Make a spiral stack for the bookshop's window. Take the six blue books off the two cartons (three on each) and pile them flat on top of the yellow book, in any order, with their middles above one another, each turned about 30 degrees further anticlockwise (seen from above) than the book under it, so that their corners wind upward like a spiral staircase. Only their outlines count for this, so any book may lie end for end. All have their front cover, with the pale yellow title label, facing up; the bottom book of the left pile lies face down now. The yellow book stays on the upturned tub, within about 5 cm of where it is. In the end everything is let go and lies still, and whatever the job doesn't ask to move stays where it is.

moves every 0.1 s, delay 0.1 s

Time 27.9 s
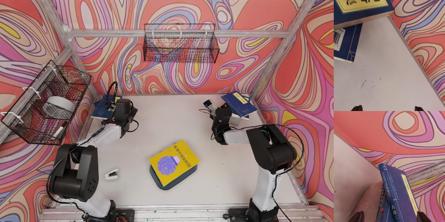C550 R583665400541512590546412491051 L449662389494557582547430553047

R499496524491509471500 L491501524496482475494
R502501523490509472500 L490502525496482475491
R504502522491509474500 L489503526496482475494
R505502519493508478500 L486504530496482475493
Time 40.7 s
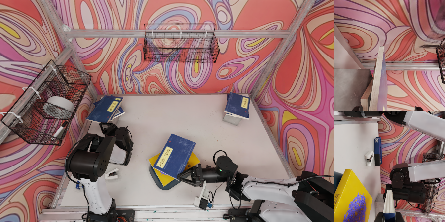C550 R510663295401514498486401500010 L415667362421503561497400502050

L503499503
L502499502
L501500502
hold
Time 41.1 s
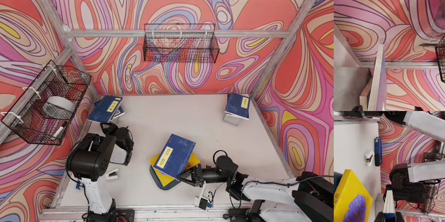C550 R510663296401514498486401500010 L416667363421503561497400501050

hold
R499506499
R499512498
R500520497
R501524496
R500522497
R499516499504500503491
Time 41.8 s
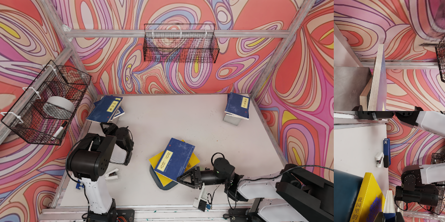C550 R511672295402518497482402503010 L416667363421503561497400501050

R498508501504500505491
R500509500503501503491
R501507499501501501537
R502505498500501500537
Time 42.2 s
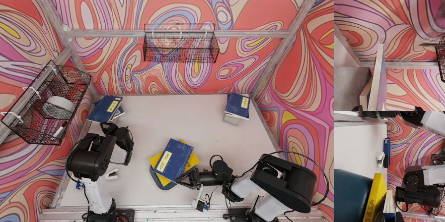C550 R510675295401514497486401499019 L416667363421503561497400501050

R502505498499501499526
R502506498
R502507498497500498500
R502508498497500498500
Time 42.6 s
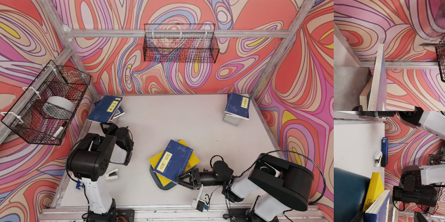C550 R510674295401513498487401497045 L416667363421503561497400501050

R504511498497500498500
R506513498
R508507499499500500500
R510497500501500502500
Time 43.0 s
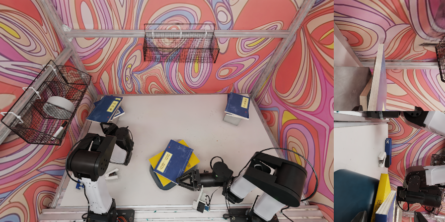C550 R511678294401515498485401499045 L416667363421503561497400501050

R514495500501499502500
R517497500500499500500
R521497500
R523496498
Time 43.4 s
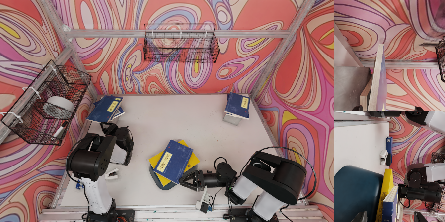C550 R516677295401513499487401498045 L416667363421503561497400501050

R519485504500502499500
R513473509500505498500
R517469515498508495500
R524482521493511490500
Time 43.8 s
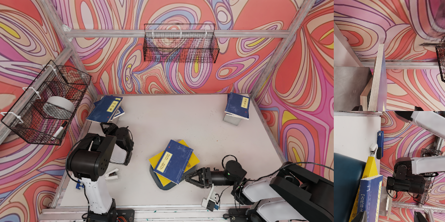C550 R521664297400507504493401489045 L416667363421503561497400501050

R528501530487514485500
R528513532483514484500
R526515530483513485500
R525509530486513488495
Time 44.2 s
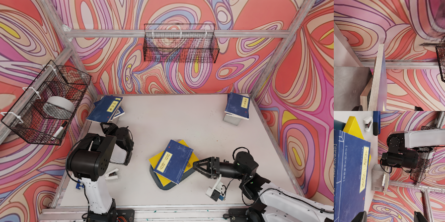C550 R530660309404517522482402497045 L416667363421503561497400501050

R524502531490513490495
R524497534492513492500
R517498523494509494500
R517499525494510494500
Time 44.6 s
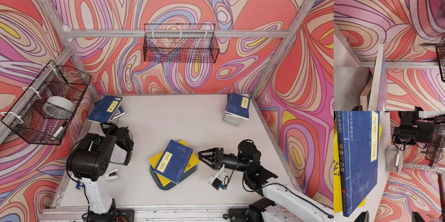C550 R537659320409525534476403505041 L416667363421503561497400501050

R519499529493512494500
R523496537494515494500
R525494541495517494500
R525495540494517494500
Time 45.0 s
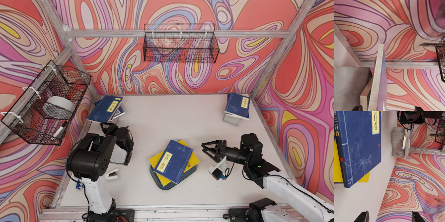C550 R542658330416531544472405513041 L416667363421503561497400501050

R524497539494517494500
R525497540494518494495
R526497540494519495495
R526497539493518495500
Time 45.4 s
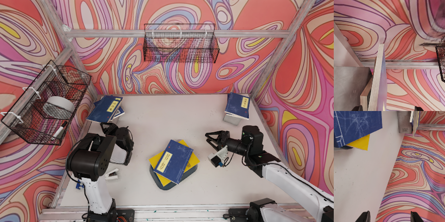C550 R548657343426537556469407521036 L416667363421503561497400501050

R526497540493519496500
R527498541492520497500
R526498538492519497500
R527499539492520498500
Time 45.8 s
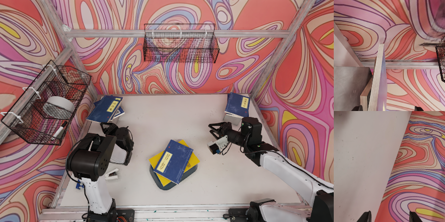C550 R555657355439544566468410530036 L416667363421503561497400501050

R528498540492520498500
R527499538492520498500
R528500539492520498500
R529500539492521499500
